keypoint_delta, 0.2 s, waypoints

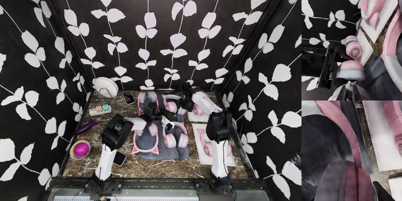R 251 795 582, -1 97 24, 94 9 -32, 57. L 163 761 507, 94 23 26, -17 96 -24, 10. Camera 897, 1 77 64, 100 -2 0

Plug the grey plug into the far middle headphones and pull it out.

R501500501536503485460496511 L499500502497494516493514511
